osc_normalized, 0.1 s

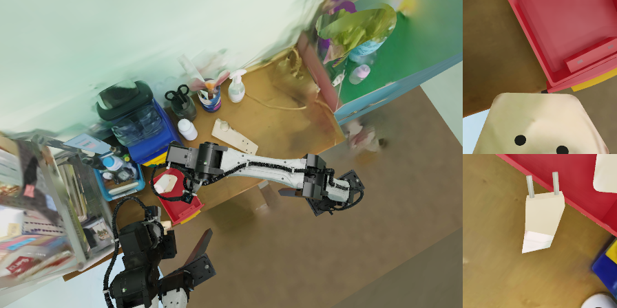R 301 78 114, 9 20 -98, 77 61 19, 53. L 173 267 145, 22 -9 -97, -38 -93 0, 55. Camera 189 23 928, 13 -7 -99, -48 -88 0

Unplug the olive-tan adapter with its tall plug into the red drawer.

[-0.003, 0.014, -0.060, -0.010, 0.011, -0.023, -0.10, 0.000, 0.000, 0.000, 0.000, 0.000, 0.000, 0.70]
